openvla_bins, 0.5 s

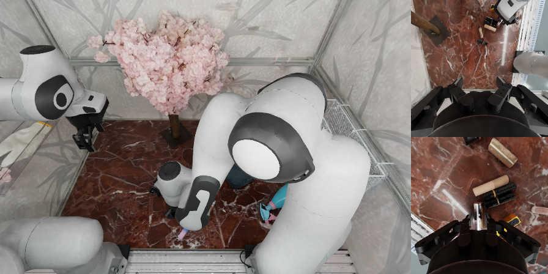R -106 312 843, 1 65 76, 66 -57 48, 32. L -385 10 707, -1 64 77, 2 77 -64, 85. Camera 872, -1 -65 -76

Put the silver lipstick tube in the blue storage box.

128 128 129 128 128 128 1 128 128 128 128 128 128 255
